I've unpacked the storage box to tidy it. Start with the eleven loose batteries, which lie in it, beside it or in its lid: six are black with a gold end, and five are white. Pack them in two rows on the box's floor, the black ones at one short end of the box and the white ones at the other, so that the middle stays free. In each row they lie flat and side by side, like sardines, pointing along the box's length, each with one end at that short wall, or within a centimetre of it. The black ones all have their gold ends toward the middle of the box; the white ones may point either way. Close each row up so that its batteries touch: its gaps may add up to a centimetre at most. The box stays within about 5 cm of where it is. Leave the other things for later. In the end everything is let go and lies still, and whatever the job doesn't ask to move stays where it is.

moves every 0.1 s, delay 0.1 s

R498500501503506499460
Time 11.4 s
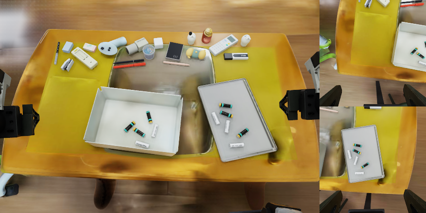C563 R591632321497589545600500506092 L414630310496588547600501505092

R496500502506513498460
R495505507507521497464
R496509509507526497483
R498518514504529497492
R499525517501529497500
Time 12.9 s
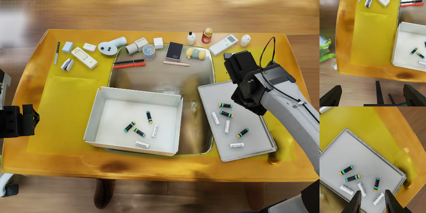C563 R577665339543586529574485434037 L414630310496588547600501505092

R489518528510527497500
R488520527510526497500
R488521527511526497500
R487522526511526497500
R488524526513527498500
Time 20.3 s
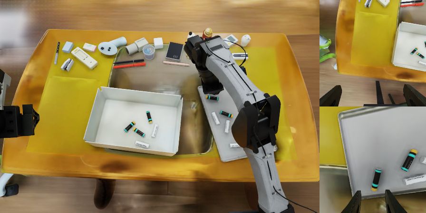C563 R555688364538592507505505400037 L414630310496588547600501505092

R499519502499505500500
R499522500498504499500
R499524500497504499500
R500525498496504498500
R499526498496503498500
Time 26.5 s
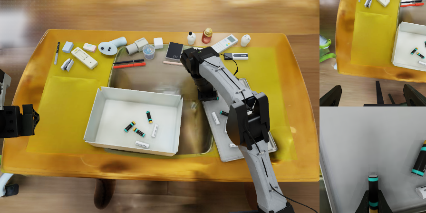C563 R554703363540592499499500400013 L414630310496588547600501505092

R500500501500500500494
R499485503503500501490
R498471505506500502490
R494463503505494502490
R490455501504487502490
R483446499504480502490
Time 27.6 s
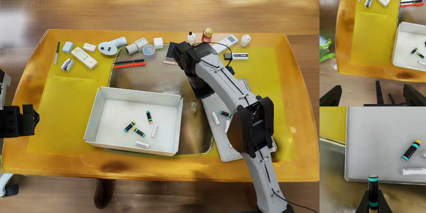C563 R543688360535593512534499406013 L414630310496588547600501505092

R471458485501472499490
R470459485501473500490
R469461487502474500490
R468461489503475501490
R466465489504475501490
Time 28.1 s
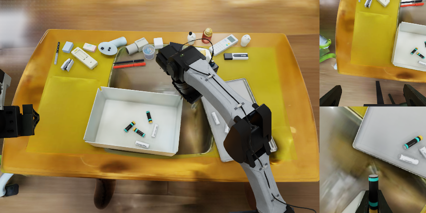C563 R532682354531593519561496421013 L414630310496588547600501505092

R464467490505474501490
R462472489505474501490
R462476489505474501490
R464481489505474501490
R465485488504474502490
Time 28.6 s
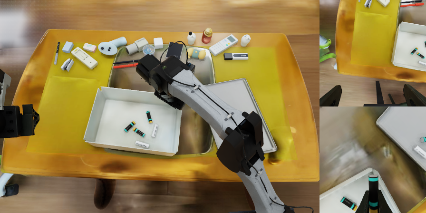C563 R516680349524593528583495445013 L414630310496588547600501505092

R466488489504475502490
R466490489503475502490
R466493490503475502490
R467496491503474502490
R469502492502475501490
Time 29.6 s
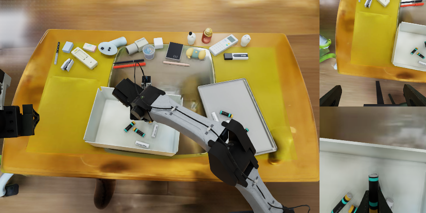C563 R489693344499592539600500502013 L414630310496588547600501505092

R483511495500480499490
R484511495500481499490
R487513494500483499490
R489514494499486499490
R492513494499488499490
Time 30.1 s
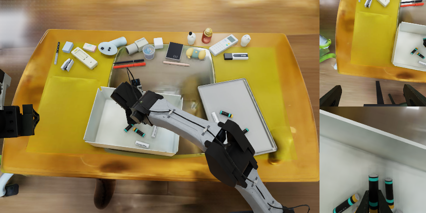C563 R483697344490591540597501523013 L414630310496588547600501505092

R492511495499490499490
R494508495500492499490
R496508496499494500490
R497508495499496500490
R497509496499497499490
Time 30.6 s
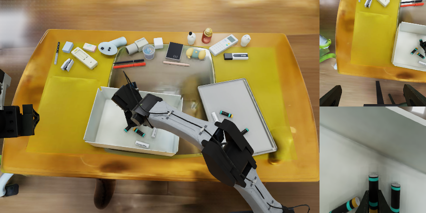C563 R482701343486591538595501532013 L414630310496588547600501505092

R498507496
R497505497
R497501497
R497499497
R497499497
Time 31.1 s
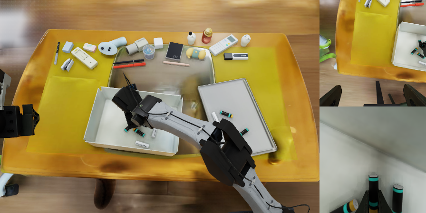C563 R482703343487592537595500533013 L414630310496588547600501505092

R497499497
R497500498
R498499498
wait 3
R500499500500500501514
R500499500500500501514
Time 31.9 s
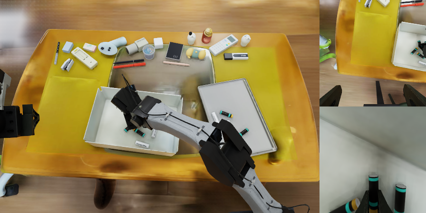C563 R481703342487592537594500534014 L414630310496588547600501505092

R500498500500500500511
R500497501
R500496501
R500496501
R499485502502500502500
R498473502503500504500
R497467503503500505500
R497460503504500505500
R508456502505505503500
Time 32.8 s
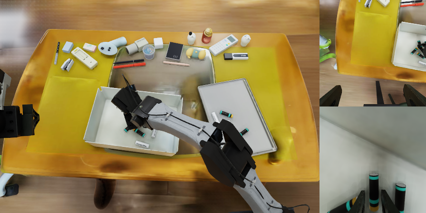C563 R481702342486592537594500534026 L414630310496588547600501505092

R517453503506510502500
R530449502508516501500
R541450501508521501500
R545458501507523500511
R544465500507522500511
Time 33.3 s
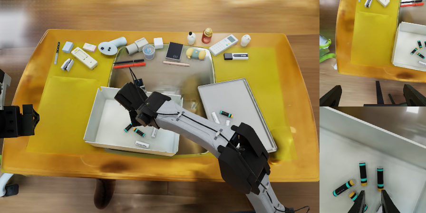C563 R490686339492590542598499522031 L414630310496588547600501505092

R546471501506522499505
R549473500506522499500
R550473500507523500500
R550474499507522500500
R551478498507522500500
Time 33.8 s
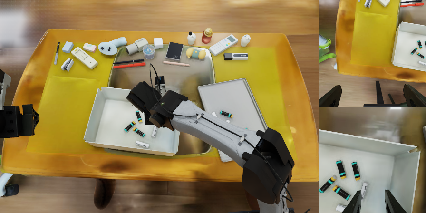C563 R504680337502589546600496502036 L414630310496588547600501505092

R551482498507522500500
R552486497507522500500
R553488496507522500500
R553490496508522500500
R552493497508522500500
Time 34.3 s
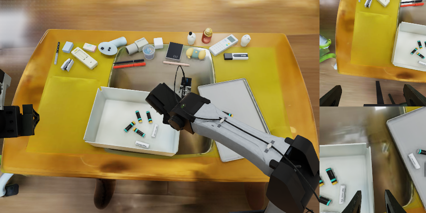C563 R522677335514587547598496479036 L414630310496588547600501505092

R551496497508521500500
R550498498509521500500
R549500498509521500500
R549501497509521500500
R549503497509521500500
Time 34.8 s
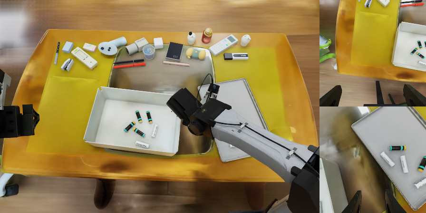C563 R540679332525585546590496458036 L414630310496588547600501505092

R548504496509520499500
R548505496508520499500
R547506496508520498500
R547507496508520498500
R546508495508519498500
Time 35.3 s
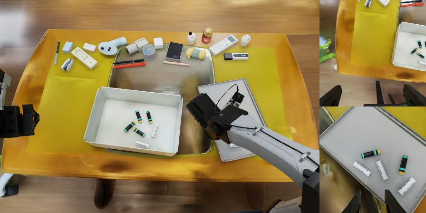C563 R557685329536583543579498438036 L414630310496588547600501505092

R545509495508518498500
R540508495507517498500
R535506496506515497500
R527503498506512498500
R522504498505509497500
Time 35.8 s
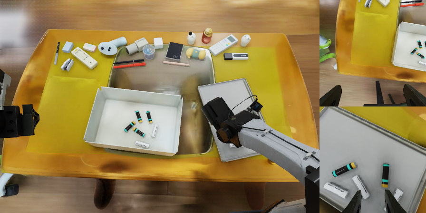C563 R571691327544581539566500425036 L414630310496588547600501505092

R519504497504507497500
R517504497503506497500
R515504498502506497500
R514503499502506497500
R514505499502506497500
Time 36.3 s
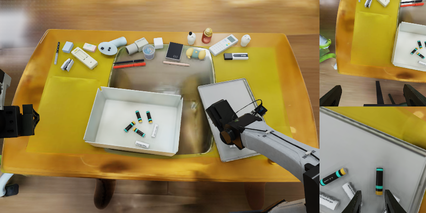C563 R575694326546580538562501422036 L414630310496588547600501505092

R514507497501505497500
R514508496500505496500
R513506497500505496500
R511504499501504496500
R510502499501504497500
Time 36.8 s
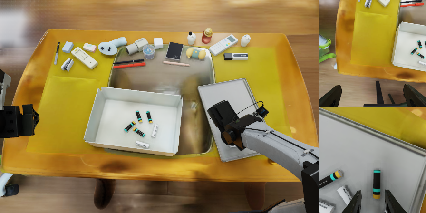C563 R576696326547580536561500421036 L414630310496588547600501505092

R510501499501504497500
R510501499501504497500
R510501499501504496500
R508501498501503497500
R505501499
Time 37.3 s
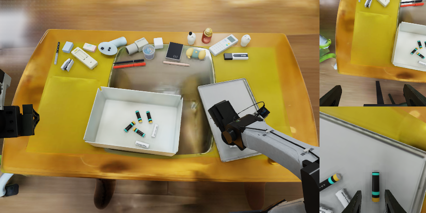C563 R578696325550579536559500419036 L414630310496588547600501505092

R503500500
hold
hold
hold
hold
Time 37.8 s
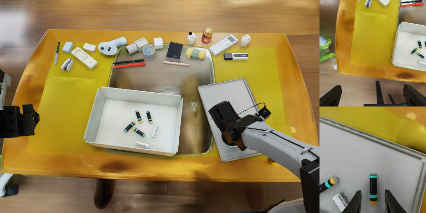C563 R579696326551578536558500418036 L414630310496588547600501505092

R500506500
R500510500
R500512499
R500511499
R500507500
R500506499
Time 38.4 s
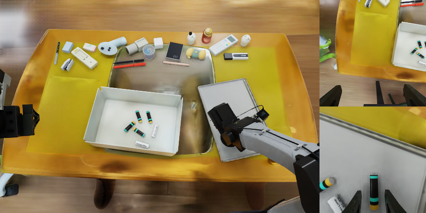C563 R579700326551578536558500418036 L414630310496588547600501505092

R500507499
R500508499
R500508499
R500505500
R499503500
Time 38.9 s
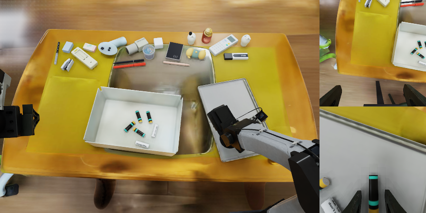C563 R579703326551578536558500418036 L414630310496588547600501505092

hold
hold
hold
hold
R499500500499500500470
R499500500499500500470
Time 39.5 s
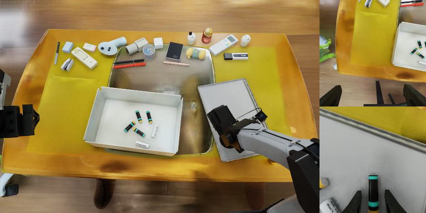C563 R579703326551578536558500418027 L414630310496588547600501505092

R499499500499500500488
R499499500500500500494
R499499501500500500494
R499499501500500500494
R498488503503500502490
R497477506507499503490
R489471507507491505490
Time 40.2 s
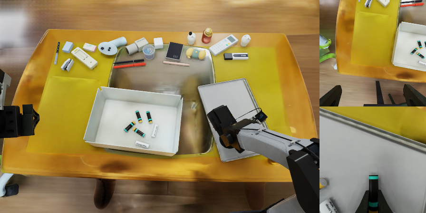C563 R579703325551578536557500418013 L414630310496588547600501505092

R481467510506482506490
R477470506502475504490
R473475503500471503490
R467475503500469502490
R463473504501468503490
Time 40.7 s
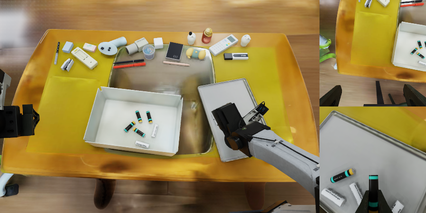C563 R572690328536578551575509434013 L414630310496588547600501505092

R458471506502468503490
R455469507502468504490
R452470508503469504490
R451469509504471505490
R448472509504472505490
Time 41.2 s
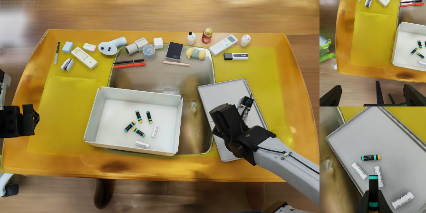C563 R560685329517579558591509461013 L414630310496588547600501505092

R446475508503473505490
R444478508502474505490
R444482508501475504490
R445484506500476504490
R445482506501477505490
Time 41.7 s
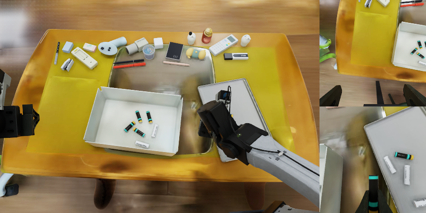C563 R541680330496581559599511491013 L414630310496588547600501505092

R444481506502478505490
R444482505502478505490
R444483505502478506490
R445483504502479506490
R444484504502478506490
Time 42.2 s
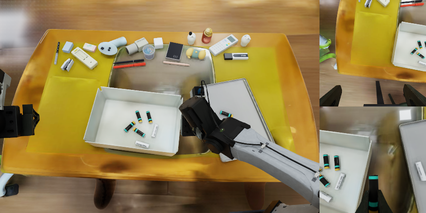C563 R523678331481581555598514514013 L414630310496588547600501505092

R443486504502478506490
R443487503502478506490
R443488502502478506490
R443488501501478506490
R443489501501477506490
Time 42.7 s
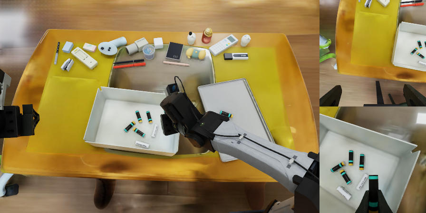C563 R506678332468581550593516533013 L414630310496588547600501505092

R444490500501477505490
R444492499501477505490
R444493498501476505490
R444495497500476505490
R445496497500475505490
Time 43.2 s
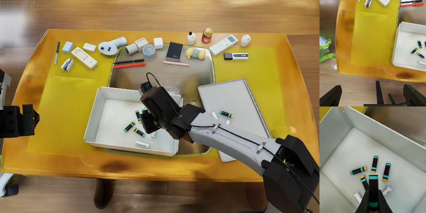C563 R488680334457581540583519552013 L414630310496588547600501505092

R445496496500473505490
R446497494500471504490
R446498493500469504490
R447499492500468505490
R449501491500467505490
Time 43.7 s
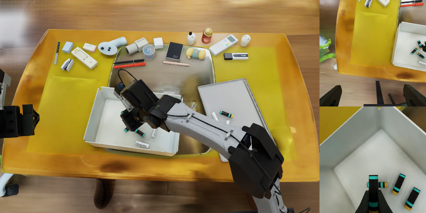C563 R469685335447582522563521574013 L414630310496588547600501505092

R454502489501467505490
R456502488502466506490
R461503485503466507490
R464504484505466508490
R472508482505470508490
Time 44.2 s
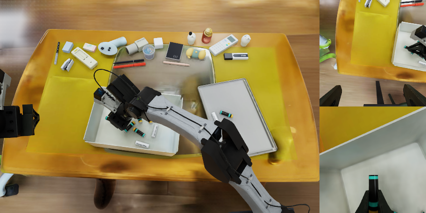C563 R458692334444583504538521590013 L414630310496588547600501505092

R478509483505475509490
R483509484504480508490
R486505486502484508490
R489509483500487505490
R489513482499490504490
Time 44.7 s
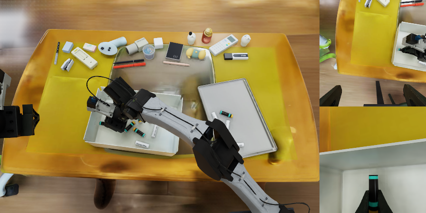C563 R452696332439579497517517597013 L414630310496588547600501505092

R489514482498491503490
R490513482498492503490
R491509484498493503490
R492508487498494503490
R492509489498494503490
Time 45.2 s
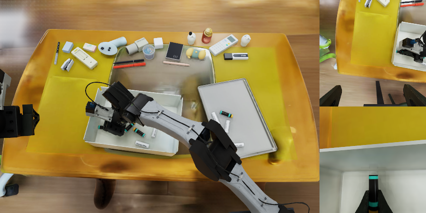C563 R451699329438579495513516598013 L414630310496588547600501505092

R493511489498494503490
R493508488498494503490
R493504488498494503490
R494502488498494503490
R494502488498495503490
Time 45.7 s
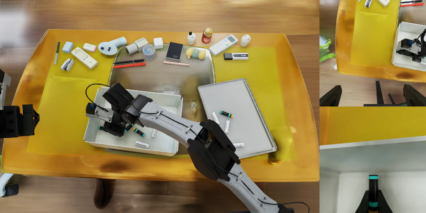C563 R450701330438579495513516598013 L414630310496588547600501505092

R494502488498495503490
R494502488497495503490
R495501489498495502490
R496500493499497502490
R498501497
R500502499
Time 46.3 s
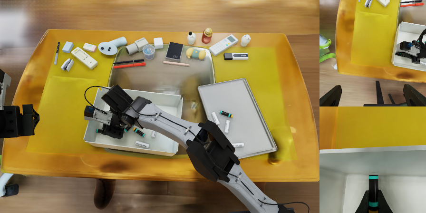C563 R449702326437577491508518598013 L414630310496588547600501505092

hold
hold
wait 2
R501500501500500500514
R501500501500500500507
hold
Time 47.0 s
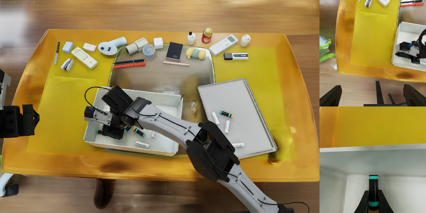C563 R449702326437577491508518598023 L414630310496588547600501505092

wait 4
R499487503501500502500
R497475504503500504500
R496468504504500505500
R495461504505500506500
R505456507505501505500
R516450510505502505500
R525445512505503505500
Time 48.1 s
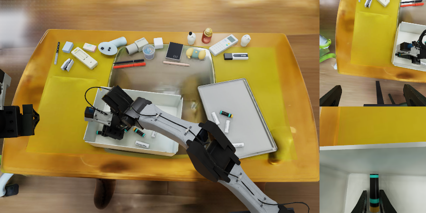C563 R450701326437577490507518598020 L414630310496588547600501505092

R532444515506504505500
R535447515507504504500
R536452511506503504500
R536456509506502503516
R537459509507502503516
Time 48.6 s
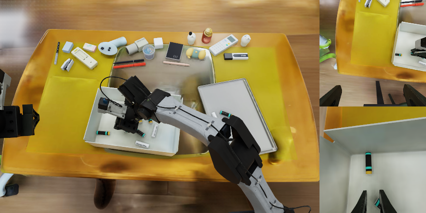C563 R464691329436577495512516598024 L414630310496588547600501505092

R538461508507502503508
R539462508507503503500
R539463508507503503500
R539464508506503503500
R539466507506503503500
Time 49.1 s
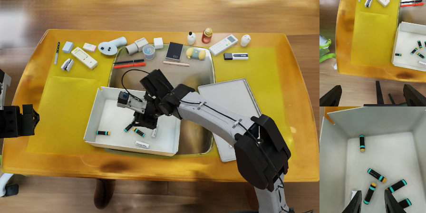C563 R480685332437578500516513598035 L414630310496588547600501505092

R540469506506503502500
R541471504506502501500
R541473504506502501500
R542475504505502501500
R542476504505503501500
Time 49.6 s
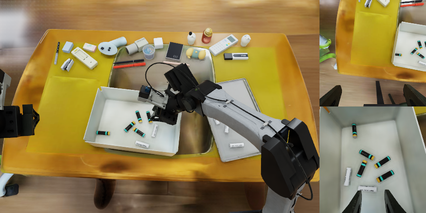C563 R498680335438578506521510597035 L414630310496588547600501505092

R542478504505503501500
R542480503506503501500
R542482503506502501500
R542483503505502501500
R541486503505502501500
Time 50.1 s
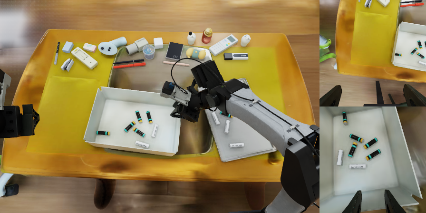C563 R514679338439579511526507596035 L414630310496588547600501505092

R540489503506502501500
R540492503506502501500
R540493504506502501500
R539494506507502501500
R537495507507502501500
